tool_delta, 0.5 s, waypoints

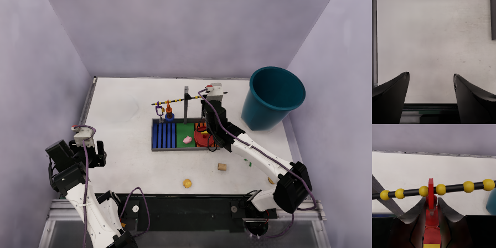R 113 716 524, -3 20 98, 100 -3 3, 14. L -346 786 302, 1 65 76, 100 -1 0, 63. Camera 987, 2 87 49, 100 -2 0

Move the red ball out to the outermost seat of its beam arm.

R503501498500501501486 L500500500500500500501
